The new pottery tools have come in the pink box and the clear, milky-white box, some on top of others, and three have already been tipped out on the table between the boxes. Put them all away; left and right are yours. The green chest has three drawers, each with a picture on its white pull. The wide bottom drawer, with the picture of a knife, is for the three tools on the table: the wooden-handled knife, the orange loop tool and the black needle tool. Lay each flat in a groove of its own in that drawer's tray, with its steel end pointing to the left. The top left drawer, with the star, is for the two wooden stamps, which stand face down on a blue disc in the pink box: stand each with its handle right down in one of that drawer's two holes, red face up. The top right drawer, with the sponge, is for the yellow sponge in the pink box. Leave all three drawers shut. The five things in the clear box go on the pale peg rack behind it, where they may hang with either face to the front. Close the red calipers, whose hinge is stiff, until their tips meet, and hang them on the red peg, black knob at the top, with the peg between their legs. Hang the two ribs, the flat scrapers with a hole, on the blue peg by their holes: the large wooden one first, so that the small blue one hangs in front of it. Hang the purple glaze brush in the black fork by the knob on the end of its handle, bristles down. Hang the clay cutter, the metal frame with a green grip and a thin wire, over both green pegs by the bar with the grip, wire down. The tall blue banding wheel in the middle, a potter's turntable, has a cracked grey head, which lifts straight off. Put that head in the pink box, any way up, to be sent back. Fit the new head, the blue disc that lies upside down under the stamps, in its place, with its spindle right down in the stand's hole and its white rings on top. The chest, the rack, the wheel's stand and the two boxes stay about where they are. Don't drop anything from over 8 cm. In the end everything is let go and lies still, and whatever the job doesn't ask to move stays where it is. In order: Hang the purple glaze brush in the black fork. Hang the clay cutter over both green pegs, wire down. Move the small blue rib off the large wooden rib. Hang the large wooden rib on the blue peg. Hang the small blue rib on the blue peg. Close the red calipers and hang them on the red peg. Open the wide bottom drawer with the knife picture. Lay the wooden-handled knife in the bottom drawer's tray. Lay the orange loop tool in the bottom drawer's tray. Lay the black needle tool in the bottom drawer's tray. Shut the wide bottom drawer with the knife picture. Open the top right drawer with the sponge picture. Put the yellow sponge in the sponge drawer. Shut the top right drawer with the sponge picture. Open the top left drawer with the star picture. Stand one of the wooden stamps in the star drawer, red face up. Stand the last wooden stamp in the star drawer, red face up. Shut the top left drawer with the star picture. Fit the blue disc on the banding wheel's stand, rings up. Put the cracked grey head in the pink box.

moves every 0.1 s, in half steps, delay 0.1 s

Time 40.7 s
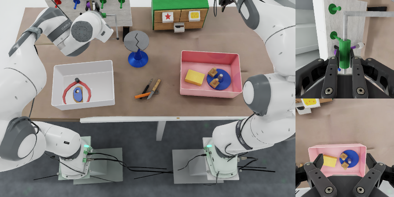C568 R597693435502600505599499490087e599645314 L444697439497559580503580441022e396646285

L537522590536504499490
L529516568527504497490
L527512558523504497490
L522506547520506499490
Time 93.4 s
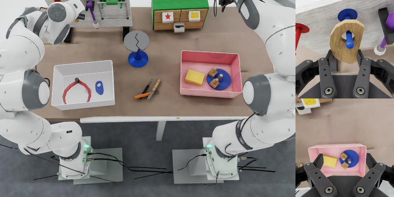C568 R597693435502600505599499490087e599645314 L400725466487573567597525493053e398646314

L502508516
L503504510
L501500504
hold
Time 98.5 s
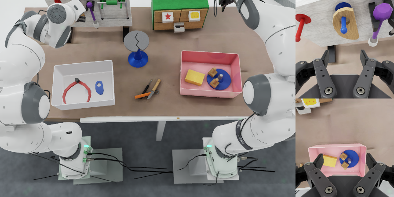C568 R597693435502600505599499490087e599645314 L403720455486575564597523495066e400645302

L533508389465494491500
L535510388463494489500
L534512392463494489500
L537510390463494487500
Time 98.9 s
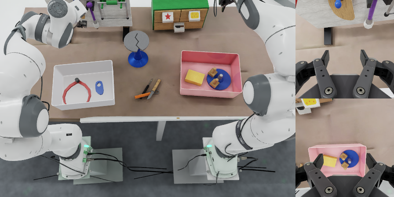C568 R597693435502600505599499490087e599645314 L406721441484585550598519498066e401645294

L541510390461496487500
L542508399463496487500
L546510399462496485500
L550514398462496483500
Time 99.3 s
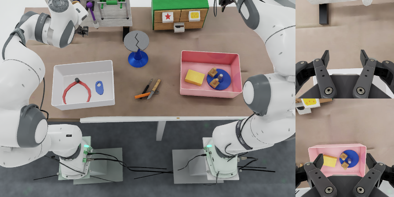C568 R597693435502600505599499490087e599645314 L409722427484593534599516501066e401645288

L549514406464496483500
L551520404462496483500
L553524402462494483500
L552524410464494483500
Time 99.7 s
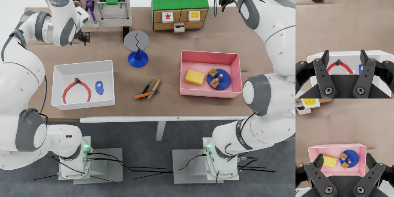C568 R597693435502600505599499490087e599645314 L413725415487598517599512504066e401646286

L554530408464492483500
L557534407462492481500
L556536413464492481500
L558544415462492483500
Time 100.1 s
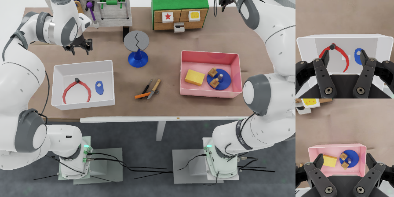C568 R597693435502600505599499490087e599645314 L416730403491600500599509507066e401645286

L558554413460490483500
L557558419462490483500
L559562417460490481500
L559560417460490481500
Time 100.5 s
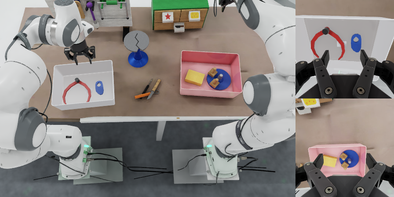C568 R597693435502600505599499490087e599645314 L420736392495599484599507512066e401645287

L557556419462490481500
L551540438472494484500
L548534446476494485500
L547528450478494485500
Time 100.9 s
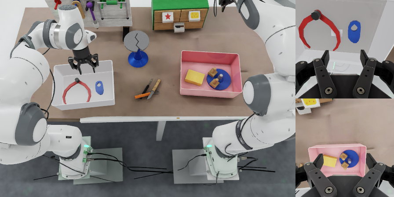C568 R597693435502600505599499490087e599645314 L423743383500595470599505516066e401645291

L547524450478494485500
L544522453479496487500
L544520459479496487500
L543516463481498487500
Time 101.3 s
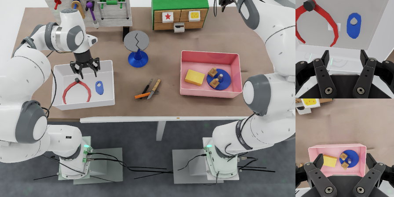C568 R597693435502600505599499490087e599645314 L425746379503593463598505518066e401645292

L541516465484498486500
L541514467484496486500
L541514465484496486500
L538510469486496486500
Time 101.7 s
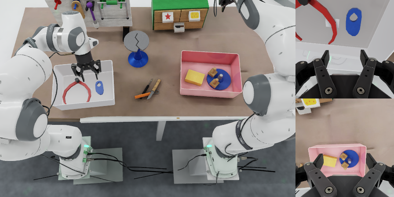C568 R597693435502600505599499490087e599645314 L426749376504591459598504519066e401645294

L536506472487498488500
L535504478489498489500
L535502480491498489500
L535500482491498489500
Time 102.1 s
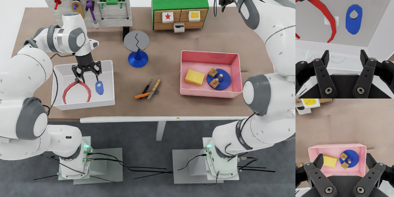C568 R597693435502600505599499490087e599645314 L426750375505590457598504520066e401645295

L535500482491500489500
L528502486493500491500
L519502490495500493500
L509500495
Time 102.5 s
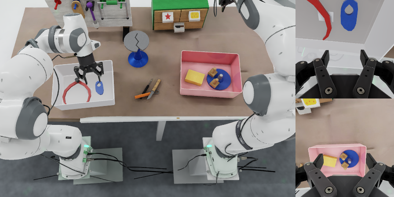C568 R597693435502600505599499490087e599645314 L430750373508589454598502521066e401645295

hold
hold
hold
hold
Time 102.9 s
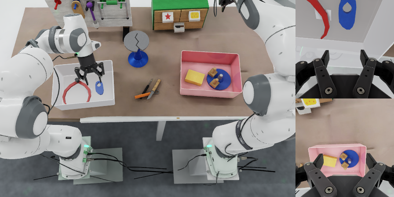C568 R597693435502600505599499490087e599645314 L430750372510588453598501521066e400645296

hold
L499526510502504498500
L500552518
L499578526502506500500
L498594530
L497576522
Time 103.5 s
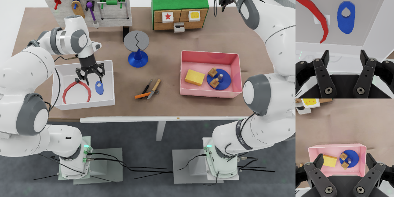C568 R597693435502600505599499490087e599645314 L431755374510588454598499520066e401645299

L497570520
L496562516504506503500
L494544513506506503500
L493544509506506503500
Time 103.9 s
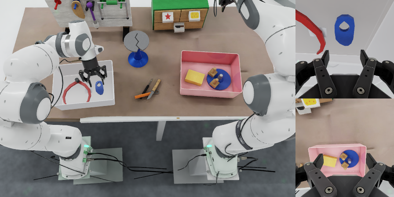C568 R597693435502600505599499490087e599645314 L431765376511587452598499520066e401645307

L493542507505504505500
L493538507505504505500
L493536505503504504500
L493534505503504504500
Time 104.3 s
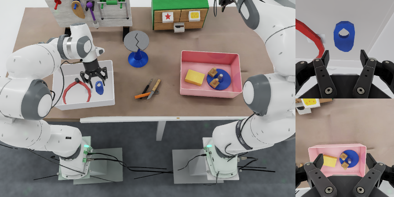C568 R597693435502600505599499490087e599645314 L431769377511587452598499520066e401646310

L493534505505504505500
L493530505505504505500
L493528505505504505500
L491528505505506505500
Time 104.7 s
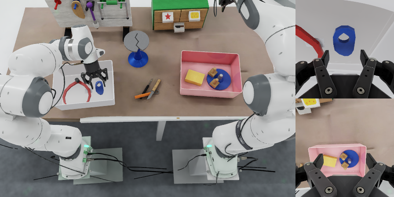C568 R597693435502600505599499490087e599645314 L431772377511587452598499520066e401646312

L491526505505506505500
L491526505505506505500
L491522505505504505500
L491518505505504505500
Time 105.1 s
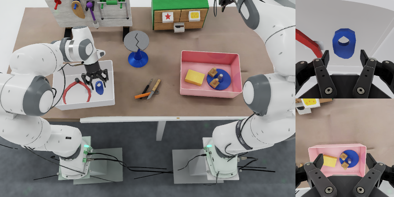C568 R597693435502600505599499490087e599645314 L431774376511587452598499520066e401646313

L491514505505504505500
L491512505505506505500
L491512507506506503460
L491510505503506504460
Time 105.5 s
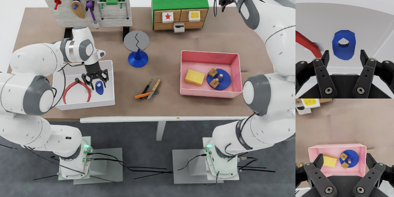C568 R597693435502600505599499490087e599645314 L431775377511587452598499520065e401646313

L492508503503504504460
L492504503502502502460
L494504501502500502460
L494504501502500502460
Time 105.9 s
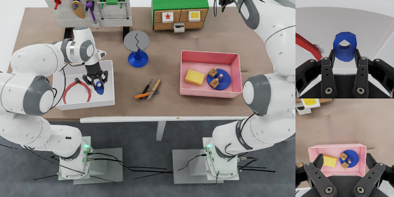C568 R597693435502600505599499490087e599645314 L431775377509588453598499518044e402646313

L494504501502500502460
L494504501
L494504501
L494504501
L494504501
L494504501
L494504501
L494504501
L494504501
L494504501
L494504501
L494504501
L494504501
L493456505
L493408507
L492362511
L490328513
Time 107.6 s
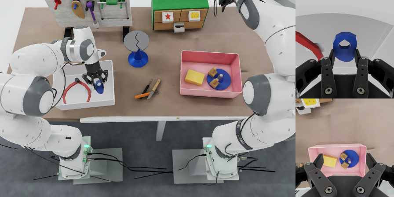C568 R597693435502600505599499490087e599645314 L431772378508588453599499517044e402646312

L489360509
L480374517512500504490
L470386526517502506490
L458388545527504508490
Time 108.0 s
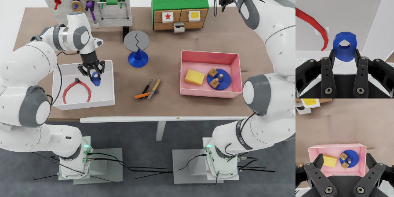C568 R597693435502600505599499490087e599645314 L430753381507590457599499515044e401645303

L446386557535508509490
L437390564543510510490
L434394570547514510490
L434400572549514511490
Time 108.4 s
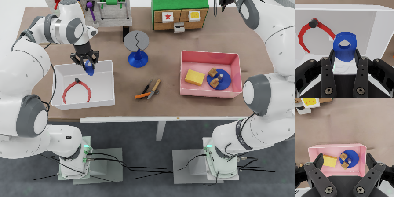C568 R597693435502600505599499490087e599645314 L423740391501596474599502510044e400645295

L436402572551514511490
L438408574551514509490
L438412574551516509490
L442426573549514511490
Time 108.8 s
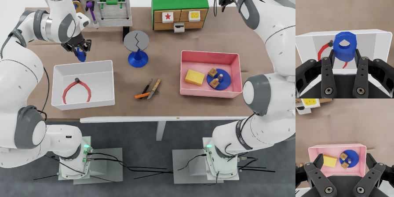C568 R597693435502600505599499490087e599645314 L415727405494600500600506503044e400645287

L446438570547514510490
L459456549535510509490
L465466552535510509490
L466470560537510509490
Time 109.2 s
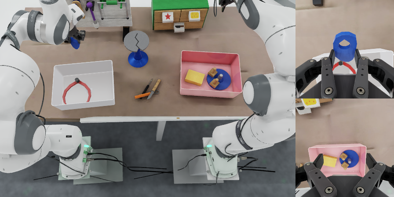C568 R597693435502600505599499490087e599645314 L409719417490597523599511498044e400646283

L469474552531508508490
L470482557531508508490
L471486567533510508490
L475490565531508506490
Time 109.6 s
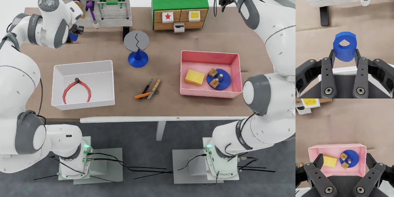C568 R597693435502600505599499490087e599645314 L406717428488591540599516495044e400646283

L478498574533508506490
L479500584533508508490
L479502580531508508490
L484504577526504505490
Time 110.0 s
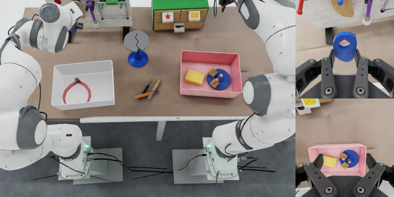C568 R597693435502600505599499490087e599645314 L404716439487581557597521491044e401645287

L487504569520500503490
L488502561514498500490
L487498551512496498490
L488492549508494497490
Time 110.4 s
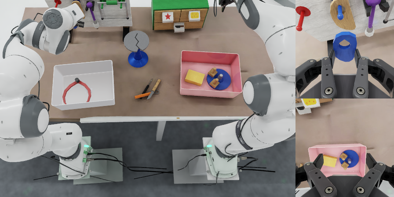C568 R597693435502600505599499490087e599645314 L404719448488575565596525489044e401645294

L486490545504492497490
L489490541502492498490
L489488539502492498490
L487490537503492496490
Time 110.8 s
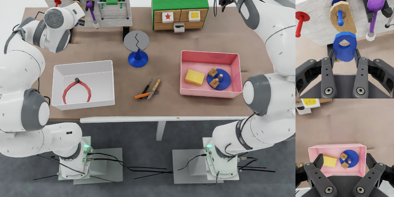C568 R597693435502600505599499490087e599645314 L404720452488574567596526489044e401645298

L487490535503492496490
L485492534503492496490
L486490530503492496490
L487488524503492496490
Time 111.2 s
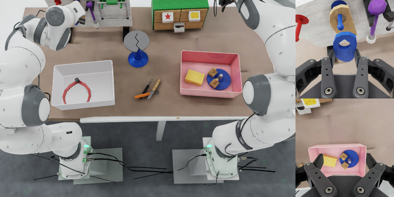C568 R597693435502600505599499490087e599645314 L404721455488574566596525489044e401645301

L487486521503492496490
L488484517503492496490
L486484514504492499490
L486484514502492498490
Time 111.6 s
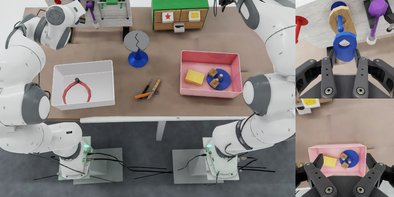C568 R597693435502600505599499490087e599645314 L404721456488574567596525489044e400645303

L488488513502494498490
L493494509
L496500503
hold
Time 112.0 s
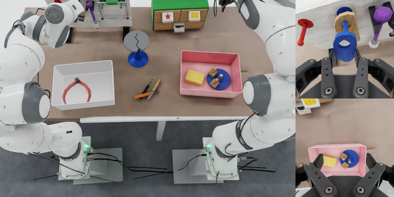C568 R597693435502600505599499490087e599645314 L402719457487573567597524492044e400645303

hold
hold
hold
hold
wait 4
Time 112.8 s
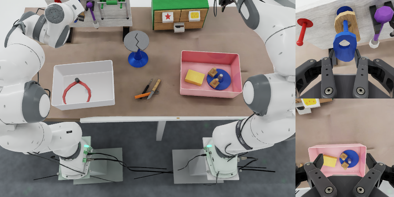C568 R597693435502600505599499490087e599645314 L402719458487573567597524492044e400645304

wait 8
L504498503
L509498507
L509498507
L506500513
L502504518
L499506520
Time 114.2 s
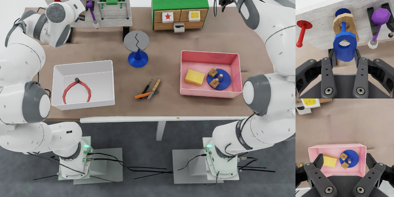C568 R597693435502600505599499490087e599645314 L403719458487573567596525492044e400645304

L501510526
L500514530
L500516532
L501516536
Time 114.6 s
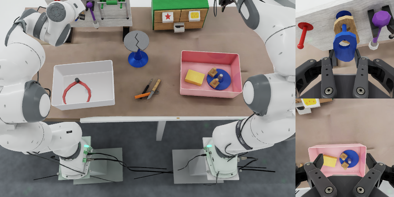C568 R597693435502600505599499490087e599645314 L403718459486573567596526492044e400645305

L501516536
L501516536
L502518534
L500520534
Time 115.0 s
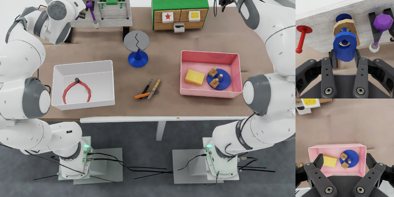C568 R597693435502600505599499490087e599645314 L403719462486573567596526492044e400645308

L500520532
L501518526
L501514522
L502512518
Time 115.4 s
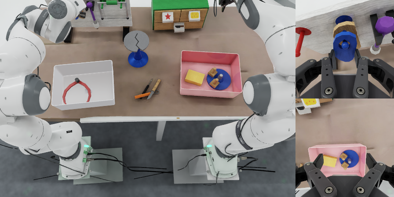C568 R597693435502600505599499490087e599645314 L403720464486573567596526492044e399646310

L502510516
L502510516
L502510514
L502508512
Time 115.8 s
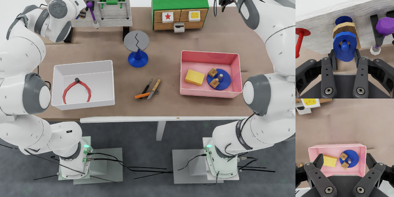C568 R597693435502600505599499490087e599645314 L403721465486573567596525492044e399646311

L503504508
L501502504
hold
hold
